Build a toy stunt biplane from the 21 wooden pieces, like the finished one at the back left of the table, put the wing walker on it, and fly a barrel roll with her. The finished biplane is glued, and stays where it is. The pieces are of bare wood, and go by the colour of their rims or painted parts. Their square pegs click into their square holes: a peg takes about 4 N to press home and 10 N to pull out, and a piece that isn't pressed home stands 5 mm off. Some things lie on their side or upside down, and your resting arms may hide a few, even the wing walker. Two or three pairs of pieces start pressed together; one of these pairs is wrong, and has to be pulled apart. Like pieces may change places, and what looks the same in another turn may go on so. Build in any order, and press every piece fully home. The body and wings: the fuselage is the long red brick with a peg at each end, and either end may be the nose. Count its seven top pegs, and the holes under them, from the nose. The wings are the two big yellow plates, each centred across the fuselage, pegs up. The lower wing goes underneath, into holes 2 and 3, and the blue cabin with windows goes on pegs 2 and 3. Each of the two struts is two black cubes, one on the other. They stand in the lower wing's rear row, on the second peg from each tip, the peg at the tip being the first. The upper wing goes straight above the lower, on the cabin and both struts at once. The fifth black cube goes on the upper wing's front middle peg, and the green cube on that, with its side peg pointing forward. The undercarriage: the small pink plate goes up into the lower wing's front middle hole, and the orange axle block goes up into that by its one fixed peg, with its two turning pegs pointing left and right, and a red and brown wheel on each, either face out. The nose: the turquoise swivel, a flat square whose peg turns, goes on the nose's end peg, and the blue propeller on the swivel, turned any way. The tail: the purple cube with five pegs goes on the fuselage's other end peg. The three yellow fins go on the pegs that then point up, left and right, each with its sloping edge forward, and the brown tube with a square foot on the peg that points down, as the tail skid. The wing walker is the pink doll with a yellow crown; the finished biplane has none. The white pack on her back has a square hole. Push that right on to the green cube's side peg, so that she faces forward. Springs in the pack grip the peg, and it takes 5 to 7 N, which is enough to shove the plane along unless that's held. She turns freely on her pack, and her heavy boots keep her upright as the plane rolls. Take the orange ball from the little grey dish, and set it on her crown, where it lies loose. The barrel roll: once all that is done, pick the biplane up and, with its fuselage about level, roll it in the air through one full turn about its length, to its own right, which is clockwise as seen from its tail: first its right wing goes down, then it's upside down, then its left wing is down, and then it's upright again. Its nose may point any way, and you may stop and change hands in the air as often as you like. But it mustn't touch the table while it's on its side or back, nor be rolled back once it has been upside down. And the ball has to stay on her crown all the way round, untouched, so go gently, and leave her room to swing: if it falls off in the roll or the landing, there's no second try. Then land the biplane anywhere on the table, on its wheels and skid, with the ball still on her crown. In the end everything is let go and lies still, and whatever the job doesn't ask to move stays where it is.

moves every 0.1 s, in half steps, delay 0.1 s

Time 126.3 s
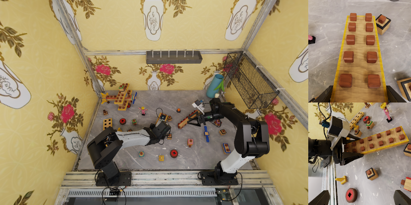C550 R551675363408540504529560575079 L504701363511569571593518468063

L483498514546456458490
L489488511539464462490
L497482512532468467490
L494492502526472472490
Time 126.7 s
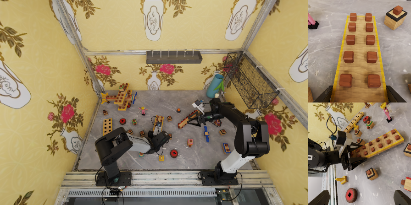C550 R551675363408540504529560575079 L502710361508560579598510482063

L488502497521476478490
L484500500519478482490
L485494507519480485490
L488490514519482485490
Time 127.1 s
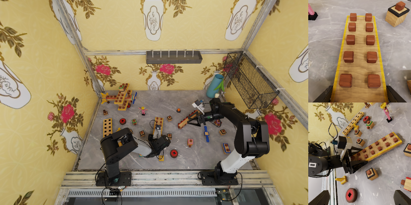C550 R551675363408540504529560575079 L502714358508558581599505487063

L490490516520484487490
L488492514519486488490
L487496513517486492490
L486498511515486493490
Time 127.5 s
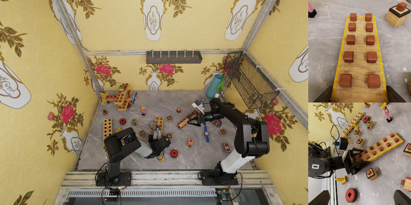C550 R551675363408540504529560575079 L503716359509556583599501489063

L485496510513488494490
L482492506512488496490
L481492505510488497490
L481490505510490497490
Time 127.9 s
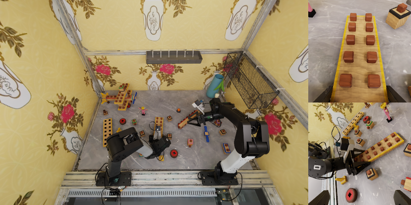C550 R551675363408540504529560575079 L504717360509555583599500490063

L481490505512490499490
L481490505512490499490
L484490505510490500490
L489488506509490498490
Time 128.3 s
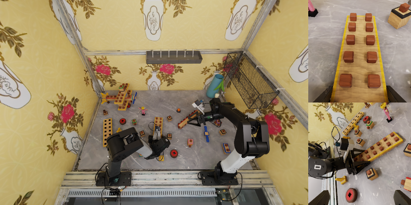C550 R551675363408540504529560575079 L502717360508554584600500491063

L495488507508494497490
L498490504506496498490
L501492502
L501496502
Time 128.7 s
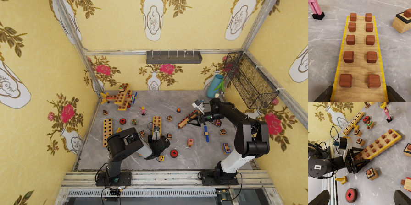C550 R551675363408540504529560575079 L501716360505551586600500494063

hold
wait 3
L502506503499500498490
L504512505
L505514506498498497490
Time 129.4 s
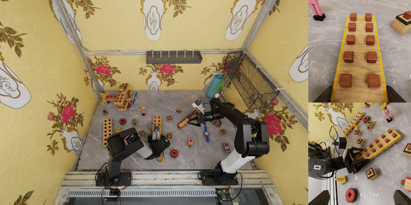C550 R551675363408540504529560575079 L501716360505550586600500495063

L505516503
L505512503
L508506504
L507502502
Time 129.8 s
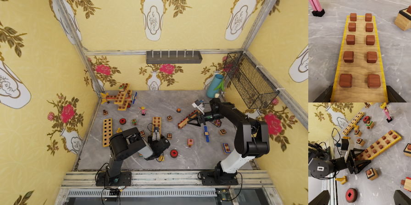C550 R551675363408540504529560575079 L501718360504551586600500495063

L507502502
L504502502
L504502502
L504502502
L506502501
L506502501
L506502501
L504502502
hold
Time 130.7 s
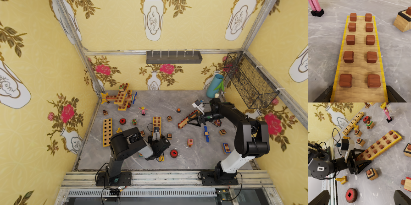C550 R551675363408540504529560575079 L501718361504550586600499496063

hold
hold
L500502500500500500517
L501500502500500500517
L500500500500500500516
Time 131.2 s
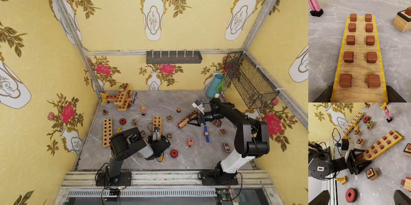C550 R551675363408540504529560575079 L502718361505550586600498495078

hold
R500508510487504493500 L496498488
R502518519475510484500 L494494477
R503526526464514477496 L493488465
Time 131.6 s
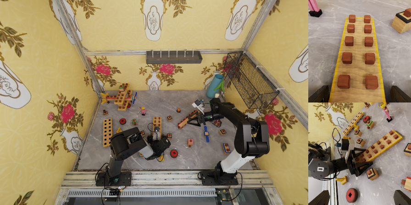C550 R551676363408540504530561573079 L502718361505550586600497495079

R509534531458518469500 L491480459
R512536531456522466500 L489464457
R515540529454524465500 L489452463
R517540525453526463500 L486434473502496503500
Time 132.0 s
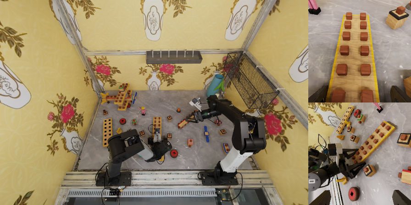C550 R551679368414551502543570557076 L504715355507551586600496494079

R520542525455528462500 L487420480504494505500
R520540525455530462500 L486414488504494505500
R523540525456530461500 L485416491503496508500
R523540525457532462500 L479434489500496510500
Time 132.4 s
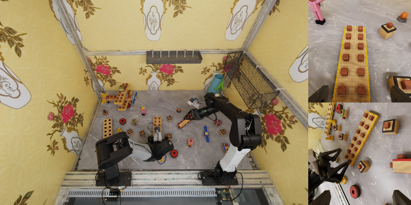C550 R552684371423563500559572536076 L505702354508550586600493495079

R525540526459534461500 L474446490500498513500
R527538525461536460500 L476456489501498512500
R527536525463538460500 L477458490502498509500
R528534526465540459500 L481470492502498509500
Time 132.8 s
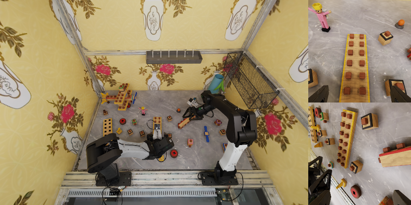C550 R553688375433574498573567514076 L503696353506551586600496495079

R528536526468540459500 L484480492503498508500
R532534528469542458500 L488486494504498505500
R532534528471542457500 L489486496
R534532527474544457500 L491486495
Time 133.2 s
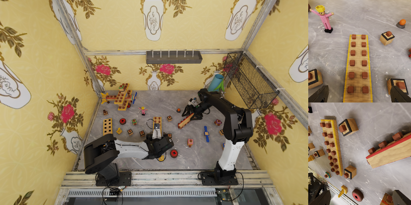C550 R555692378443582497582557494076 L502695352506552585600497495079

R535530528475546459500 L491486495
R537530527477546457500 L491486495
R538528529479548458500 L492486496
R538528529481548456500 L493490498
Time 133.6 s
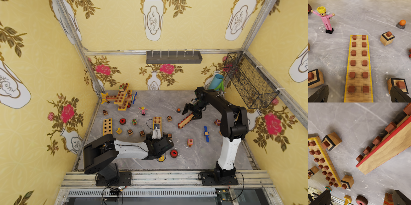C550 R557696383458591497587539469076 L502694352505551586600498495079

R537526527484548457500 L494496499
R538524529488550456500
R540522527490550455500
R542520528492552455500
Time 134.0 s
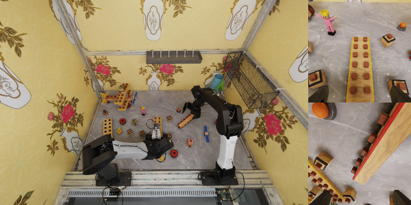C550 R559698387472596498583523449076 L501693352504550587600498496079

R543520532494552457500
R545520531497554457500
R545520531498554456500
R539514520500540464500
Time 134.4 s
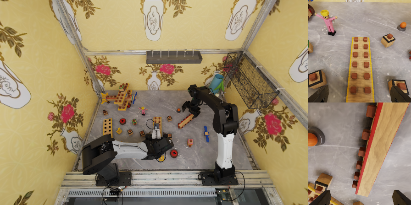C550 R561701391484599500573511432076 L501693352504550587600498496079

R533516512500526472500
R531518506501516479500
R528522506501510482500
R527528505499508483500
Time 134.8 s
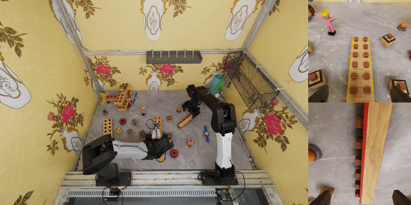C550 R562702392492600501565506424076 L501693352504550587600498496079

R524532504498506484500
R524536504498506484500
R524532504500506484500
R522524503500504484500
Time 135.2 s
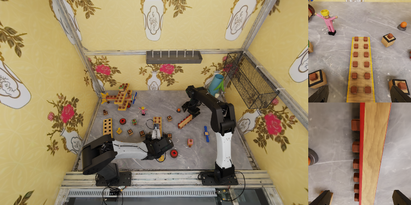C550 R563704392493600500564504423076 L501693352504550586600499496079

R522516505502504486500
R521512507502502486500
R521512507502502486500
R521512504500502487500
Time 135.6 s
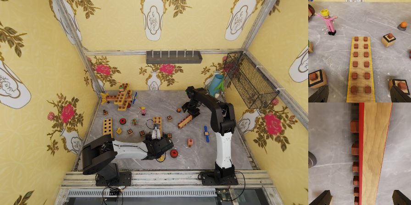C550 R563706393494600500563504423076 L501693352504550586600499496079

R518510504500502487500
R514508502500502490500
R508504501
R504500502
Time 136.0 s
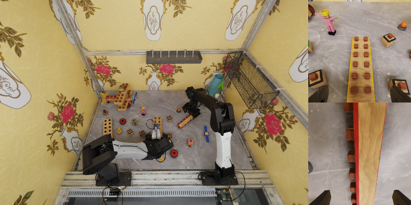C550 R565707393499600500563501422076 L501693352504550586600499496079

hold
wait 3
R499512498
R499526496497498502500
R499542496
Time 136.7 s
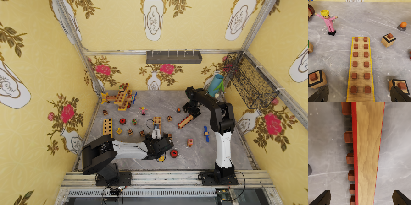C550 R566708393500600501562500422076 L501693352504550587600498496079

R499550496
R498538497
R497532500
R497526502
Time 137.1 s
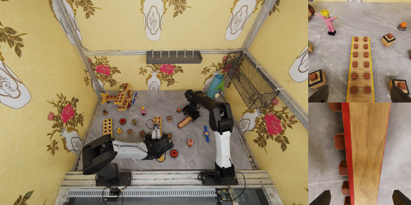C550 R566714392501600498562498422076 L501693352504550587600498496079

R498526501
R497524500
R497522500
R499522498
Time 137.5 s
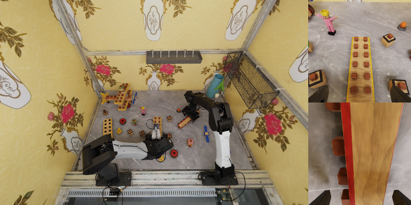C550 R566717393501600499562499422076 L501693352504550586600498496079

R499516498
R497508500501500504500
R497498502
R497498500502500503485
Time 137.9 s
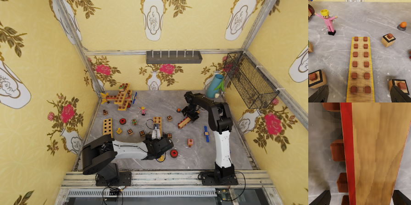C550 R566719393500600500562500422076 L501693352504550586600498496079

R499498498500500503485
R498498497500500503460
R498498497500500503460
R499498496500500503460
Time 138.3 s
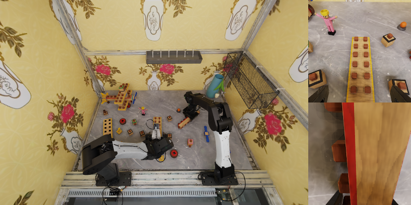C550 R566719393500600500562500422044 L501693352504550586600498496079

R498498497500500503460
R498498497500500503460
R498498497500500503460
R498498497
R498498497
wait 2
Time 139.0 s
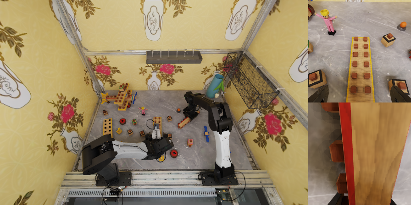C550 R566719393500600500562500422042 L501693352504550586600498496079

hold
hold
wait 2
R500498500 L505504509486504496500
R500500500 L511508517473508488500
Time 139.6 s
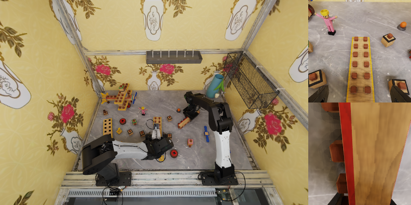C550 R566719393500600501562500422042 L501694352505551586600498496079

L515510519464512483471
L519506518460516481471
R498480501501500502490 L525502509459520477484
R498460504 L527500505456524476500
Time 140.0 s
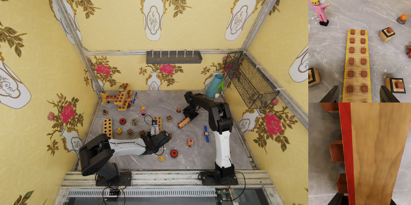C550 R566719393500600501562500422042 L502696355514565575599487493051

R478444497505494506490 L527494499457524475500
R458430492509488511490 L528488496458526472500
R438422493518480516490 L528480490462526471500
R423422492525474521490 L525474490464526470500
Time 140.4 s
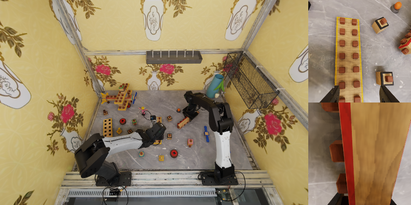C550 R561714390494600500565503424042 L503695356529576558595472489051

R435438495523476520490 L523476490473522475500
R434446501526476520490 L521468488475522474500
R430448505529474523490 L521462488475522471500
R441452509528478519490 L519462492480520475500
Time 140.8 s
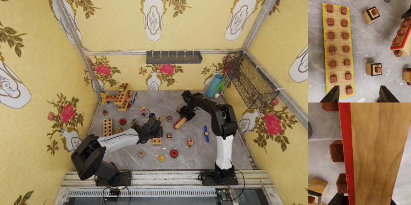C550 R552708385484599503572514432042 L505693354542579544590459487051

R431442506530474522490 L518452494480520472500
R426438503533472525490 L517448489480522468500
R440444504530476522490 L514452492483518472500
R433440499531474524490 L515442490484520470500
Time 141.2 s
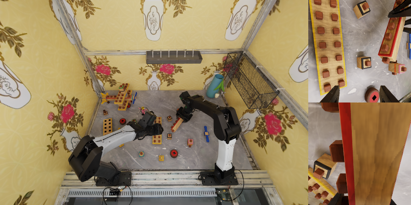C550 R544704381475597507577524441042 L505689354553577535584448487051

R429438497534472527490 L516434488483522465500
R440444502530476522490 L511440491486520470500
R435438495531474526490 L509432488487520467500
R431434493534472530490 L510426484486524463500
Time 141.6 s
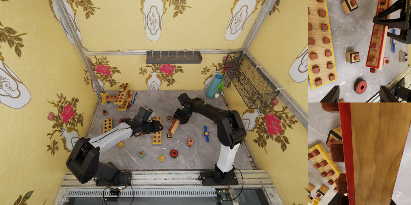C550 R536699376464593509580536452042 L506683353565572525576436488051

R443442496530476525490 L510434487490520467500
R441438493531476526490 L521460491494516477500
R442438497533476525490 L533484490496514485500
R445442492533476525490 L535498496497510490500
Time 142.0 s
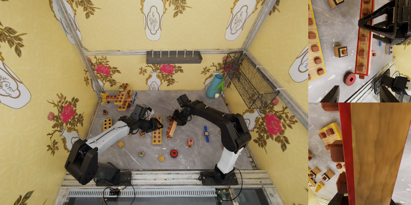C550 R528695370453588510581548465042 L506678352575565516566426488051

R454446503529482520490 L530502502498506491500
R458446508527484522490 L522498505499504493500
R462450513526486520490 L515494506501502494500
R463452509525486519490 L512494506501504494500
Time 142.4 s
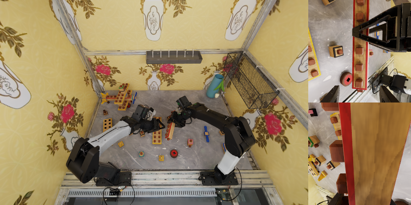C550 R525692366447584510580554472042 L509678351576563515565425487051

R467454510524488514490 L511494504
R470454514524490514490 L509496505
R473454514524490514490 L511496504
R472456512525490516490 L509496505
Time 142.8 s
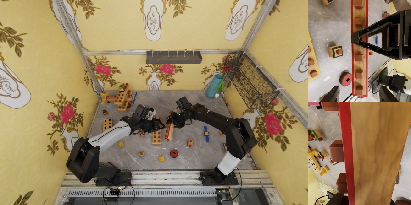C550 R522691364444582510579557477042 L509678351576563515565425487051

R470454511525490516490 L509496505
R467452510525490516490 L509496505
R471454515522492515490 L507492505
R475456520521494514490 L505490506
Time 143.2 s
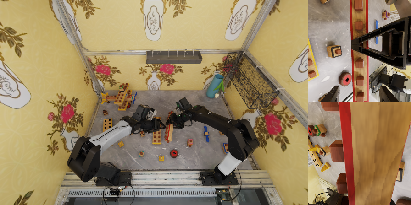C550 R521689362441580510578559480042 L510678351577563513564424487051

R480462523520494512490 L504490505
R480464523520496509490 L502492503
R481464525520496509490
R481464525520496509490
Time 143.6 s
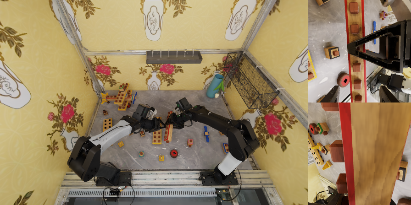C550 R520689362440579510577561482042 L510677352578561513563424486051

R483466524520498509490
R486470518516498508490
R490478513509498505490
R496490508
